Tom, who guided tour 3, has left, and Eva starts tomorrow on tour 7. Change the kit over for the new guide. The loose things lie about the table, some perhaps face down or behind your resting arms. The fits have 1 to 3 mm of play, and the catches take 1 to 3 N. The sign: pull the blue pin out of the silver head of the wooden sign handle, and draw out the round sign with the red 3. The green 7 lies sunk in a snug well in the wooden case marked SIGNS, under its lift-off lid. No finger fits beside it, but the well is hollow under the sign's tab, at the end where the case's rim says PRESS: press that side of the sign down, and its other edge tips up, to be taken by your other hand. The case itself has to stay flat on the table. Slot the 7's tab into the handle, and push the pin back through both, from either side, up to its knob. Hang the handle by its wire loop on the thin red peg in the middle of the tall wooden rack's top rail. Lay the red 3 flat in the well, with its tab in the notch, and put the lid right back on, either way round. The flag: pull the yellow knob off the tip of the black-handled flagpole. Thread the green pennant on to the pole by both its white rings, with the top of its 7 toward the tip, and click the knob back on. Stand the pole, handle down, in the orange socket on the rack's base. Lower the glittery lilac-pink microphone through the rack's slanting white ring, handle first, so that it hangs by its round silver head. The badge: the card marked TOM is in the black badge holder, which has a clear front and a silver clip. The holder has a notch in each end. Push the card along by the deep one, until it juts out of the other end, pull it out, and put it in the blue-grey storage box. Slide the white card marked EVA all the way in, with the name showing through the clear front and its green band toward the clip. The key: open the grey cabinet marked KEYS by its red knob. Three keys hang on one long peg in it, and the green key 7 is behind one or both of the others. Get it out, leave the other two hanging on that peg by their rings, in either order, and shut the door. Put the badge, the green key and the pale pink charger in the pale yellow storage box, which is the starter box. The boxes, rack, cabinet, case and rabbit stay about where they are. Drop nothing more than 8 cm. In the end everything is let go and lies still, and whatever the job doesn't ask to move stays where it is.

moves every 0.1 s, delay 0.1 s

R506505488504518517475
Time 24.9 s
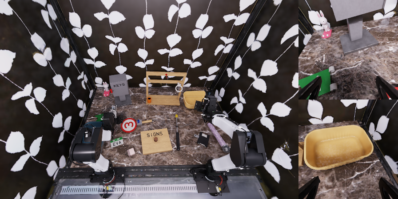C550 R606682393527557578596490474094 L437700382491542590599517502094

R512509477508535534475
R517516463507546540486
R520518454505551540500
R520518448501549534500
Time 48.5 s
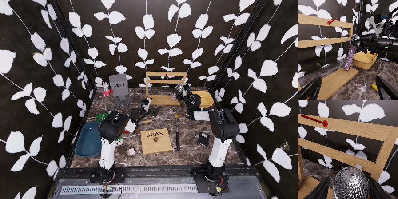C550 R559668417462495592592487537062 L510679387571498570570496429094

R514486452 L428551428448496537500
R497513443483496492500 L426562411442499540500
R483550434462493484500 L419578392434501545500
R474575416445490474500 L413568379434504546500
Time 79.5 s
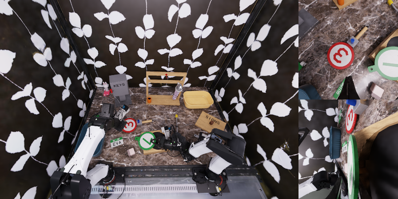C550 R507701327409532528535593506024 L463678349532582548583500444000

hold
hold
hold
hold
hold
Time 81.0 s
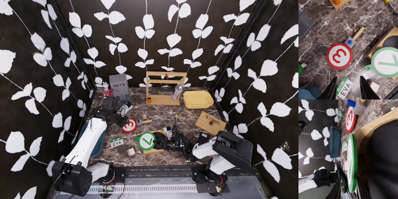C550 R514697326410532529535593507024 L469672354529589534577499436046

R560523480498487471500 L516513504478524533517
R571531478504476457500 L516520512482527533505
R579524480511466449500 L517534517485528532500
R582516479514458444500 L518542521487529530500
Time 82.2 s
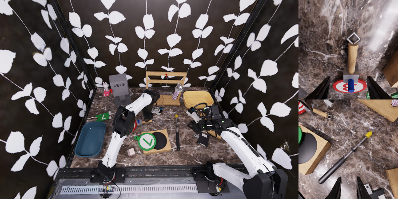C550 R572678351462581546577500564024 L495705375485599497525501403063

R506499506498505500500 L493496492498502505500
R501501503497504502500 L492497492498502505500
R499501502497503502500 L492497492498502505500
R499501502497503501500 L492497492498502505500
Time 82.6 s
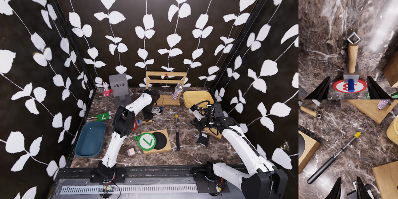C550 R573678352465581547578498563024 L495705375484599497525501403063

R499501502497503501500 L492497492498502504500
R500501502497503502500 L493497493498501503500
R500500502497502502500 L496498494
R499498501 L497498495
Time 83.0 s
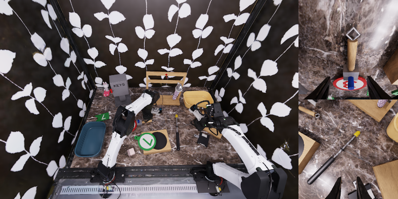C550 R574678353465582546579499561024 L493705374481598496524500403063

R498498500 L499498497
R499499499 L500497499
R499501498 L501497500
R499500498 L501498500
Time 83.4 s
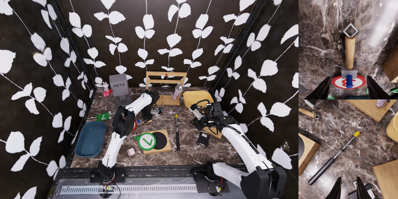C550 R573678353465582546580500560024 L493704373480598495523500403063

R499500499
hold
hold
hold
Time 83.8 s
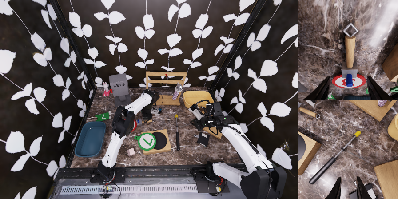C550 R573678353465582545579501561024 L493704373481598496523500403063

hold
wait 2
L501515501501501500500
L502529501502501499500
L503535502
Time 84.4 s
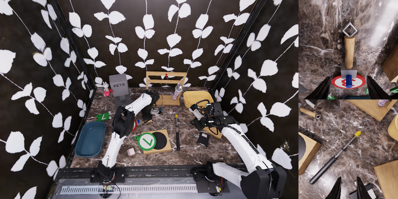C550 R573678353464582545580501561024 L492707371479598494523499403063

L505532507503501498500
L507521510504501497500
L505517509503500498500
L503514505
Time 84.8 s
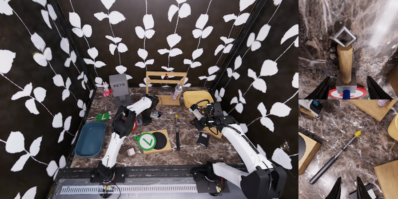C550 R573678353464582545580501561024 L492714371480598495522500403063

L502511504
L501509503
L501509503
L501508503
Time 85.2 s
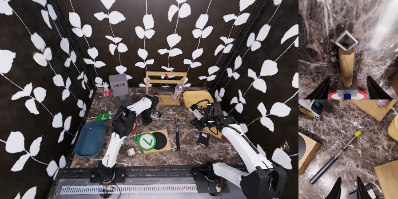C550 R573678353464582545580501561024 L492715372481598496522501403063

L501508502
L500507501
L499507500
L499506499
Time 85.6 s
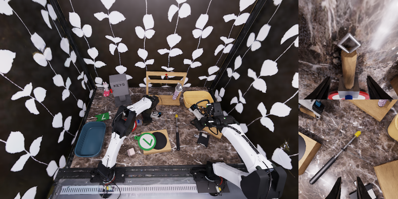C550 R573678353464582545579501561024 L493715373481598497522501403063

L499505499
L499502499
hold
hold
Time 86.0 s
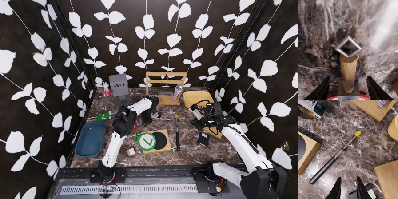C550 R573678353464582545579501561024 L493717372481598496522501403063

hold
L499500500499500500460
L499500500499500500460
L499500500499500500464
L500499500500501500484
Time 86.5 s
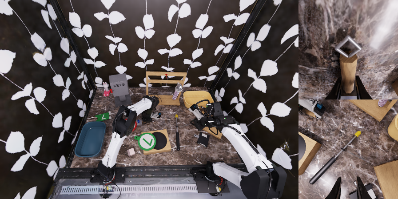C550 R573678353464582545579501561024 L493717372481598496522500403020

L500499500500501500489
L500499500500501500489
L500499500500500500489
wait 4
L497478495498500502490
L494458491496500503490
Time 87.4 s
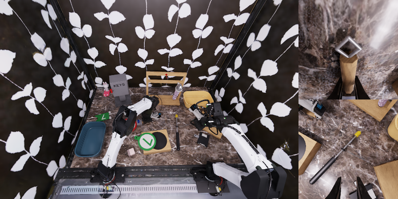C550 R573678353464582545579501561024 L493717372481598495522500402020

L494441492499492500490
L493433494504484497490
L491431492509462493490
L490425493515443490490
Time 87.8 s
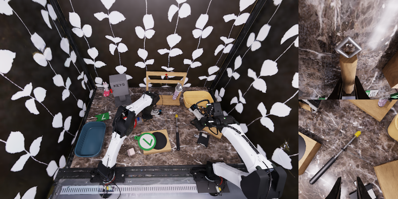C550 R573678353464582545579501561024 L493704371482598494532500405020

L489421495518436488490
L488423496517438487490
L490434497514442486490
L492444499512444486490
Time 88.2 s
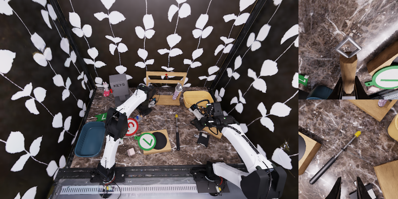C550 R573678353464582545579501561024 L490685370492600502579508439020

L495454503510445486490
L497459507509445486490
L499465511508445486490
L499468513507445485490
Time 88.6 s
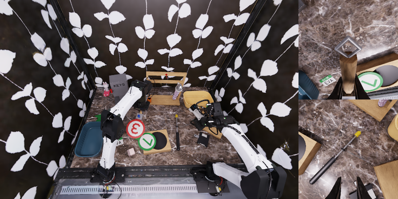C550 R573678353464582545579501561024 L488678372499600507599502486020

L499476512504446486490
L498484511501446486490
L498494509497446488490
L498504508494445489490
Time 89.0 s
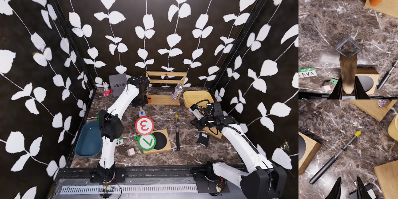C550 R573678353464582545579501561024 L487674375504599509593493535020

L500515511492445490490
L502523513492446491490
L505533520493447491490
L508542527494447491490
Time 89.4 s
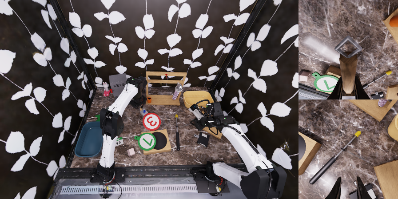C550 R573678353464582545579501561024 L486682378506600502564494576020

L511548533496453491490
L512550537498458490490
L513547534502472490490
L512543530505483490490
